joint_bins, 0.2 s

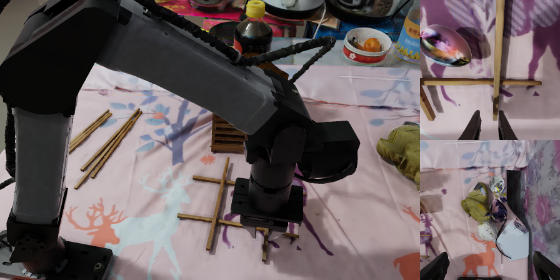R joints -12 78 98 -84 -6 -12, 278 -354 297, 43 0 -90, 1 -100 0, 93. L joints -73 109 75 -55 1 -73, 99 -20 38, -1 -1 -100, 1 -100 1, 22. Camera -238 1 554, 71 14 -69, 19 -98 0

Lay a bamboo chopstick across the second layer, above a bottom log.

128 128 128 128 128 128 255 144 98 94 131 128 147 64
